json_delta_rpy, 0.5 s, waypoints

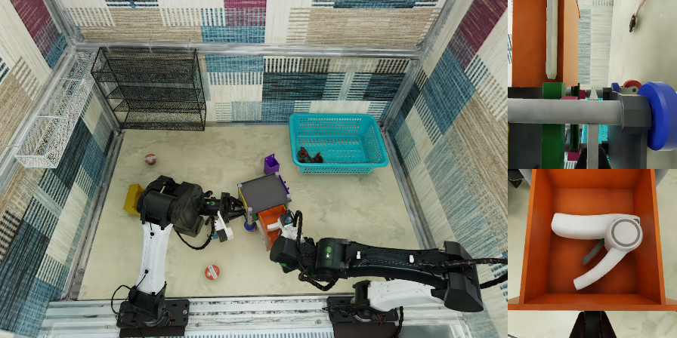R 147 -85 127, 55 20 -81, 34 -94 -1, 11. L 300 30 78, -8 -100 0, -1 0 -100, 6. Camera -168 33 982, 57 -3 -82, -2 -100 1

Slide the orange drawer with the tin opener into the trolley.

{"right": {"position": {"x": 0.6, "y": 0.2, "z": -4.1}, "rotation": {"roll": -0.3, "pitch": -0.1, "yaw": 0.0}, "grip": 0.00}, "left": {"position": {"x": -0.1, "y": 0.1, "z": 0.0}, "rotation": {"roll": 0.0, "pitch": -0.1, "yaw": 0.0}, "grip": 0.00}}
